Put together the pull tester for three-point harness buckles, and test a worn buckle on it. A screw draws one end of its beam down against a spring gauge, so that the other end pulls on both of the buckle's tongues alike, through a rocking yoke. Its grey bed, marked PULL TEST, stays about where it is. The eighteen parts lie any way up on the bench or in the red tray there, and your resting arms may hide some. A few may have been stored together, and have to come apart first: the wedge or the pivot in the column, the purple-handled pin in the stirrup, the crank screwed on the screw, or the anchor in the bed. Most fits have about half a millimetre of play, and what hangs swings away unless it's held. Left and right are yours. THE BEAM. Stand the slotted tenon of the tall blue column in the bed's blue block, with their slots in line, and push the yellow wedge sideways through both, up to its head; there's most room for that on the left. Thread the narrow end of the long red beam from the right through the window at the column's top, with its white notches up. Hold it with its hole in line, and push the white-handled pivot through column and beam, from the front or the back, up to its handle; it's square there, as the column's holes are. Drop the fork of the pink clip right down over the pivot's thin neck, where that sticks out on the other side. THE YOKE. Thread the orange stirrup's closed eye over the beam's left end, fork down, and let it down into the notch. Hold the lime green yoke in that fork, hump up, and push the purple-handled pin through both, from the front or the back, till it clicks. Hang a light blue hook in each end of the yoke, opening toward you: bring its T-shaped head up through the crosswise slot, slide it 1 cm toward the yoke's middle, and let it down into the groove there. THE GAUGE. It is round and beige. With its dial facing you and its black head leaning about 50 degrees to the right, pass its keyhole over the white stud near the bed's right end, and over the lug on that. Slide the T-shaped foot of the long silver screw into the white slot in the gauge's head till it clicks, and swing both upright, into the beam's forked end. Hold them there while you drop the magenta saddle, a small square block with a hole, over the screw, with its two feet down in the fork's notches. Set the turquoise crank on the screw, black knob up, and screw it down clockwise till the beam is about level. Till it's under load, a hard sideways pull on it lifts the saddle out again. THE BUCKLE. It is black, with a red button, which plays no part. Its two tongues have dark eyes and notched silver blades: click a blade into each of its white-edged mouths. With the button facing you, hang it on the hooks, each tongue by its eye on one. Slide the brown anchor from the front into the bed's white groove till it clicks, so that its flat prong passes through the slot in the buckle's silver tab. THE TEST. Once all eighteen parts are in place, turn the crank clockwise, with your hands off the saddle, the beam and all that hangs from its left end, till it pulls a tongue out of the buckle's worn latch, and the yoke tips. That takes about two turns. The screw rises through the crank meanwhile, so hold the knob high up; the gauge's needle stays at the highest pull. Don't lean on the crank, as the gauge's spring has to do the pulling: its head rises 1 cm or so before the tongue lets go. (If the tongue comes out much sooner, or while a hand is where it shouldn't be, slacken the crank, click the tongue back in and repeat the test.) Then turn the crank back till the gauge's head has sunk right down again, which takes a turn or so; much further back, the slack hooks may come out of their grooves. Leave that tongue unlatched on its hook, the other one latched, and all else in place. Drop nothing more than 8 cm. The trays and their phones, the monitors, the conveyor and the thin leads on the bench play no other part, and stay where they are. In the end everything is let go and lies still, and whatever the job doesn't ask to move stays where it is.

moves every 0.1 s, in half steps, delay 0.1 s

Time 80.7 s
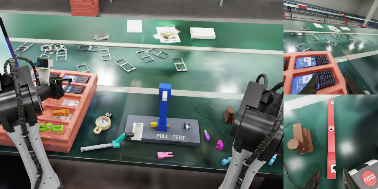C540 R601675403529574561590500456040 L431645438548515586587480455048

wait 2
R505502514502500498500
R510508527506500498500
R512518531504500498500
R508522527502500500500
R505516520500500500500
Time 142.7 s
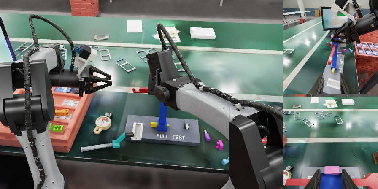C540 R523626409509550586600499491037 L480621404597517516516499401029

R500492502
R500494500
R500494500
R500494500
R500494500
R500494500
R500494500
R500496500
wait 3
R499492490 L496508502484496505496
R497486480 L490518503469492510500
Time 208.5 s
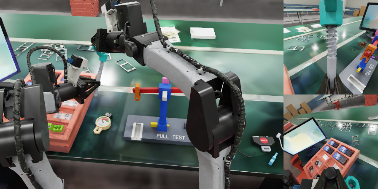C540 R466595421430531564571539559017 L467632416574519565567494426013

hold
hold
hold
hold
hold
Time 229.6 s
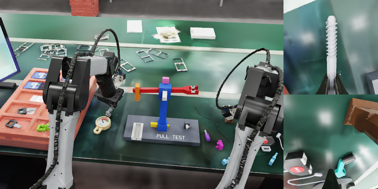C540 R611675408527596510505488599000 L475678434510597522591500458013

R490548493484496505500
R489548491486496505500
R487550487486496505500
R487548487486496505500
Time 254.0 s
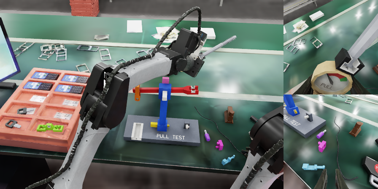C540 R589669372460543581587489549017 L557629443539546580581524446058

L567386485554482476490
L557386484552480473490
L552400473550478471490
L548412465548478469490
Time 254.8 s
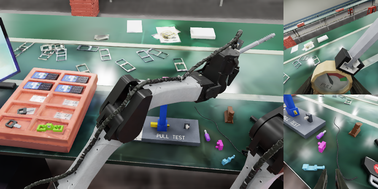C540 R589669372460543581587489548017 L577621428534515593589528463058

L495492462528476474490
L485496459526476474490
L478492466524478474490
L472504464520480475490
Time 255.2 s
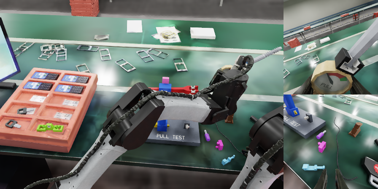C540 R589669372460543581587489548017 L578629420526505596593527473058

L469514460518482477490
L465520456517482479490
L463526453515484483490
L457528455515484485490
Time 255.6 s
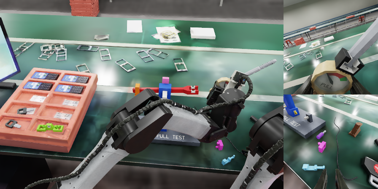C540 R589669372460543581587489548017 L575638414521502598594526479058

L453530457513484485490
L460510471511488485490
L458510471511488485490
L452514469511490487490
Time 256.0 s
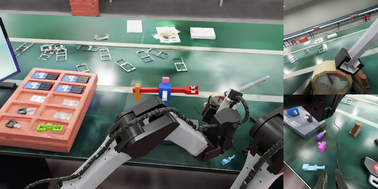C540 R589669372460543581587489548017 L570647408516500599595528484058

L445526460509488489490
L456518467507492490490
L458520467507492492490
L454522465506494494490
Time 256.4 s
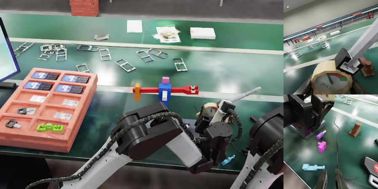C540 R589669372460543581587489548017 L564654403513500599595530488058

L446530462506494496490
L450536463504494502490
L458528469502496502490
L466514476502498500490
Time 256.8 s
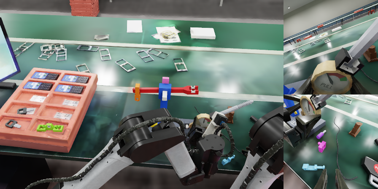C540 R589669372460543581587489548017 L557664398511501599593536489058

L471504480
L480494495505498492490
L488488505507498488490
L491486507507498488490
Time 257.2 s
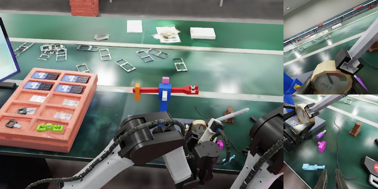C540 R589669372460544581587489548017 L555667396511502599592538488058

L495488508507498490490
L497486512507500488490
L497480514507500488490
L497480516505498488490
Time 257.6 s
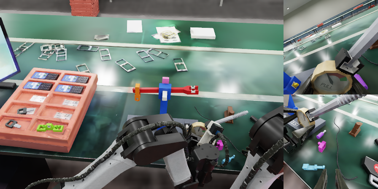C540 R589669372460544581587489548017 L555669396511502599591539489058

L495484518505498488490
L495486518505498490490
L495486514505498490490
L495486510505500490490
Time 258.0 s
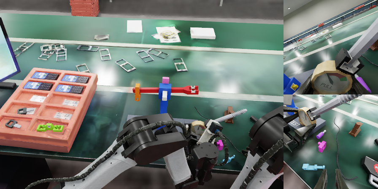C540 R589669372460544581587489548017 L555669398510502599592538490058

L495486508505500490490
L495488508505500492490
L495488508505500492490
L495488508505500492490
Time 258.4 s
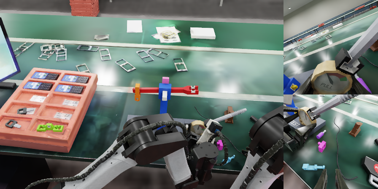C540 R589669372460544581587489548017 L554669398510501599592537490058

L498488506502500494490
L498488504
L500490500
L502490498
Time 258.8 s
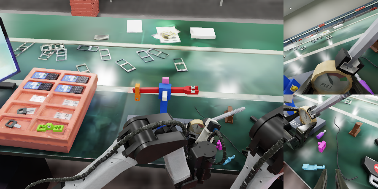C540 R589669372460544581587489548017 L554669399510500600593536491058

L502490498
L502492498
L500492498
L500492498
L500494498
L500494498
L500494498
L500494498
L500494498
L500494498
L500494500
L500494500
L502494500
L502492500
L502494500
L500494500
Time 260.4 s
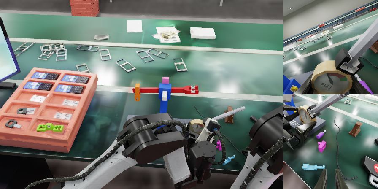C540 R589669372460544581587489548017 L554668399510500600593535491058

hold
hold
hold
hold
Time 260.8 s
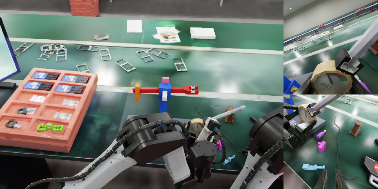C540 R589669372460544581587489548017 L554668399510500599593535490058

L500502502
L502500502
L502500504
L500498506
L500498506
L500498504
L500500504
L500500504
L500500504
L500500504
L500500504
L500500504
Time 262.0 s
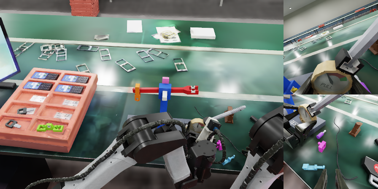C540 R589669372460544581587489548017 L554668399510500599593535490058

hold
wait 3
L504496502
L506494502
L506494502
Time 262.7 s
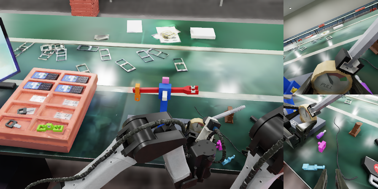C540 R589669372460544581587489548017 L554667400510500599593535491058

L502496502
hold
L498498504
L500496502
L502496502
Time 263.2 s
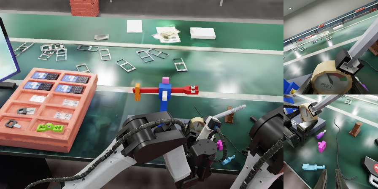C540 R589669372460544581587489548017 L554667400510500599593535491058

L502498502
L504500500
L502500502
hold
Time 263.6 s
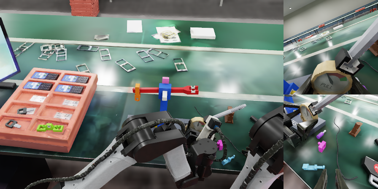C540 R589669372460544581587489548017 L555667400510500599593536490058

L500502502
hold
L498502504
L498502504
L498500504
L498500504
L498498504
L500498504
L500500506
L500500506
L502500506
L501498508
L501498510
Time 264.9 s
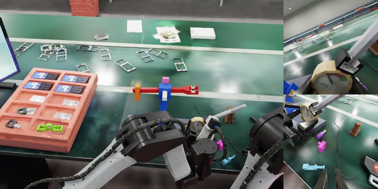C540 R589669372460544581587489548017 L554667401510501599593536490058

L501498510
L501498508
L502496506
L502496504
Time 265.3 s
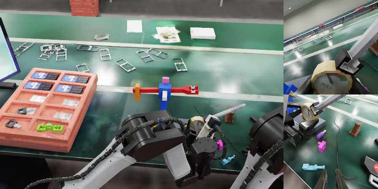C540 R589669372460544581587489548017 L554668401510501599593536490058

L502496502
L502496502
L502496502
L502496502
hold
L502498504
L502498506
L502498506
L502500506
L502500506
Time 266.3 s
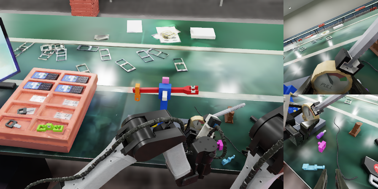C540 R589669372460544581587489548017 L555668402510501600593536491058

L501500508
L499502508
L499502508
L499502508
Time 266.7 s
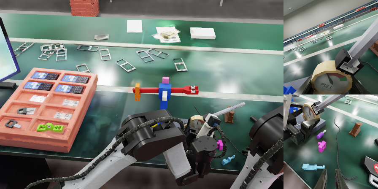C540 R589669372460544581587489548017 L555667403510501599593536490058

L500502506
L498502506502500496490
L498502506
L498502504
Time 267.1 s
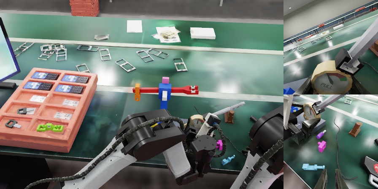C540 R589669372460544581587489548017 L555667404510501599593535490058

hold
hold
hold
hold
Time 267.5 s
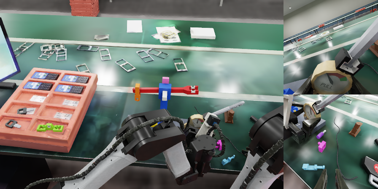C540 R589669372460544581587489548017 L555667404510500599594534491058

hold
hold
hold
hold
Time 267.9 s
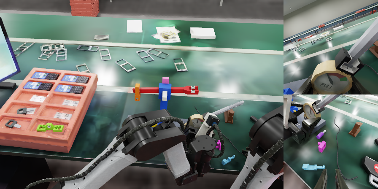C540 R589669372460544581587489548017 L554667404510499599594533491058

L498518494497500508490
L497536488495500514490
L496518494498500506490
L498500502500500500490
L498502500498500496490
L500502498497502492490
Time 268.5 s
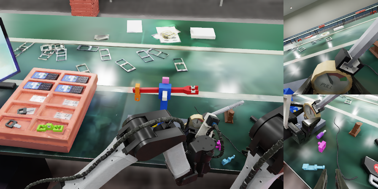C540 R589669372460544581587489548017 L554667404510499599594533491058

L498502500495502486490
L496500502495502480490
L494500502494502474490
L494498502494504470490
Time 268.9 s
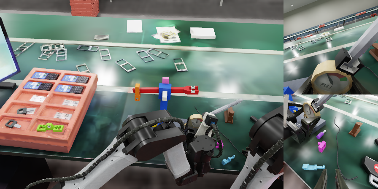C540 R589669372460544581587489548017 L554667404509498600597525492058

L492498499492504465490
L492498499492506463490
L492500495491508461490
L495502492491510459490
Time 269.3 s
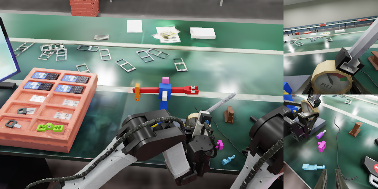C540 R589669372460544581587489548017 L552665404507497600600507493058

L495502492489510457490
L493502491489510457490
L492502495490510467490
L494502498492510477490
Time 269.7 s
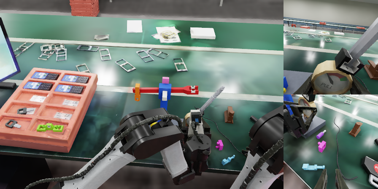C540 R589669372460544581587489548017 L550664404507497600598484493058

L494502500493508487490
L496502498494508494490
L498504498494508500490
L500504498494506502490
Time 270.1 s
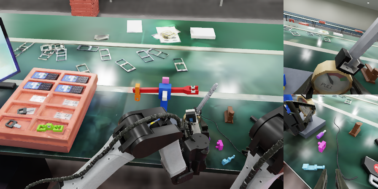C540 R589669372460544581587489548017 L549664404507497600597476492058

L500504498494506504490
L500504498494506504490
L500504498494506506490
L500504498494506506490
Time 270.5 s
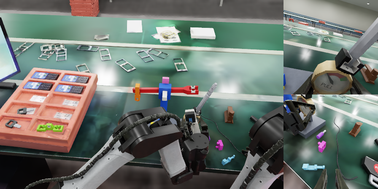C540 R589669372460544581587489548017 L549664404507497600597476492058

L500504498494506506490
L502504498494506506490
L500504498494506506490
L498502498495506492490
L496502498494506478490
L492500499492506473490
L492502499492508473490
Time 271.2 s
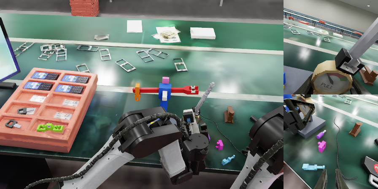C540 R589669372460544581587489548017 L548664404507497600594468493058

L494502500494508478490
L496502500493508483490
L496502500493508485490
L496502500493508487490
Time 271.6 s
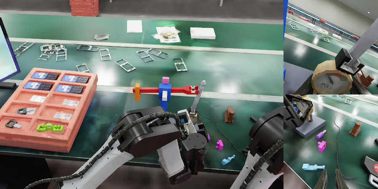C540 R589669372460544581587489548017 L547663404506497600589456493058

L498502500493508489490
L498502500493508489490
L498502500495508492490
L498502500495508492490
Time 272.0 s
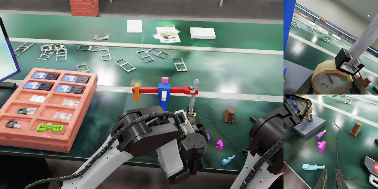C540 R589669372460544581587489548017 L546663404506497600586450493058

L498502500494508496490
L498502500494508498490
L500502500494508502490
L500502500494508502490
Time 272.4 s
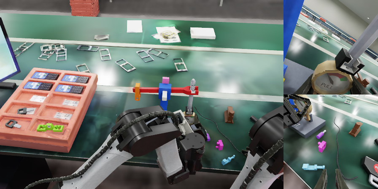C540 R589669372460544581587489548017 L546663404507497600584447493058

L500502500496506504490
L502502500496506506490
L502502498496506506490
R494502504489502511533 L500506494496502504490
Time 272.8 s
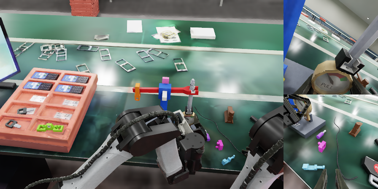C540 R589669372460544581587489548017 L546663404507497600584446492058

R489506507476506522533 L497510488498498504490
R487508509466510530519 L499506492500498502490
R485508511460512535500 L500500496500498500490
R483504513456514535500 L500500496
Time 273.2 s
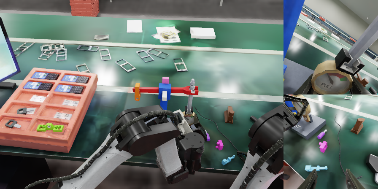C540 R587670373458549576589507545050 L546663404508497600584446492058

R483502515453514537500 L500500496
R483500519452516535500 L500500496
R483498519452518535500 L500502496
R483502515450520533500 L500500496
